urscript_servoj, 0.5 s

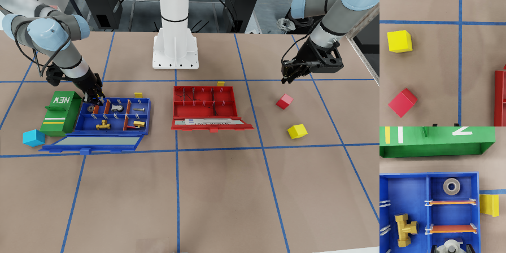R joints 37 -81 115 -86 114 154, 388 -329 104, 0 -1 -100, -100 5 0, 40. L joints -52 -89 -127 -88 -123 -49, 386 448 218, 0 0 -100, -1 -100 0, 24. Camera 803 7 704, -41 7 -91, 5 100 5
servoj([0.6519, -1.4067, 1.9991, -1.5075, 1.9940, 2.6954]) # right
rq_move(138) # right
servoj([-0.9005, -1.5448, -2.2200, -1.5381, -2.1500, -0.8470]) # left
rq_move(185) # left

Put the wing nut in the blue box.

servoj([0.6805, -1.4779, 2.0379, -1.4833, 2.0140, 2.6617]) # right
rq_move(254) # right
rq_move(187) # left
